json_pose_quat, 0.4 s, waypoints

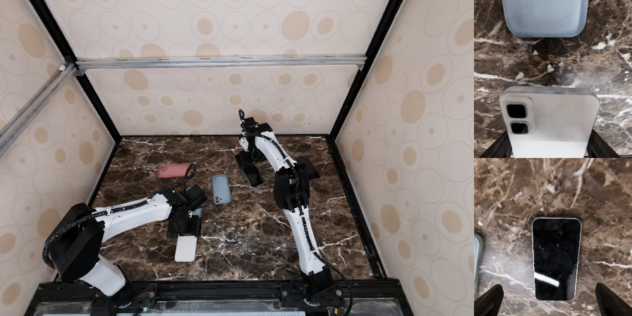R 501 -125 79, 18 8 -98, 41 -91 1, 94. L 188 120 61, -1 -1 -100, 2 -100 1, 71. Camera -133 -62 885, 64 0 -77, -1 -100 0
{"right": {"position": [0.501, -0.125, 0.079], "rotation": [0.018, -0.973, -0.210, -0.097], "gripper": 0.094}, "left": {"position": [0.188, 0.120, 0.061], "rotation": [0.004, 1.000, 0.008, -0.003], "gripper": 0.071}}

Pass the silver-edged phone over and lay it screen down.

{"right": {"position": [0.506, -0.126, 0.055], "rotation": [0.017, -0.975, -0.204, -0.083], "gripper": 0.095}, "left": {"position": [0.186, 0.122, 0.043], "rotation": [-0.002, 1.000, 0.005, -0.008], "gripper": 0.059}}
